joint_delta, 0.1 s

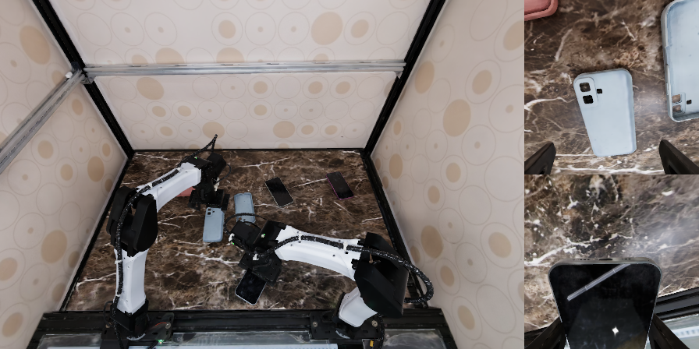R joints 60 89 61 -56 -4 90, 131 -50 93, 0 13 -99, -49 -86 -11, 71. L joints -26 122 99 -67 -1 -20, 370 124 80, 3 0 -100, -11 -99 0, 94. Camera -133 -62 885, 64 0 -77, -1 -100 0

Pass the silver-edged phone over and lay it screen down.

R422431466592415403488 L484387370649478599501
